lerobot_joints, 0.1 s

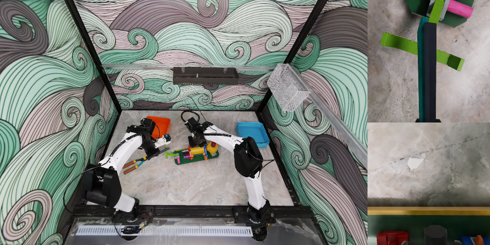R joints 40 123 100 -53 5 27, 374 -19 71, 26 8 -96, 21 -98 -2, 37. L joints -13 86 69 -65 11 45, 272 205 136, 11 -22 -97, -86 -51 2, 12. Camera -135 54 887, 65 0 -76, 1 -100 1
{"right_j1.pos": 39.6, "right_j2.pos": 123.1, "right_j3.pos": 100.0, "right_j4.pos": -53.2, "right_j5.pos": 5.4, "right_j6.pos": 26.8, "right_grip.pos": 39, "left_j1.pos": -12.8, "left_j2.pos": 85.9, "left_j3.pos": 69.0, "left_j4.pos": -64.8, "left_j5.pos": 11.3, "left_j6.pos": 44.6, "left_grip.pos": 12}

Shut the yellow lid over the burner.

{"right_j1.pos": 39.9, "right_j2.pos": 122.4, "right_j3.pos": 100.5, "right_j4.pos": -54.7, "right_j5.pos": 5.4, "right_j6.pos": 27.1, "right_grip.pos": 40, "left_j1.pos": -12.8, "left_j2.pos": 85.9, "left_j3.pos": 69.0, "left_j4.pos": -64.8, "left_j5.pos": 11.3, "left_j6.pos": 44.6, "left_grip.pos": 0}
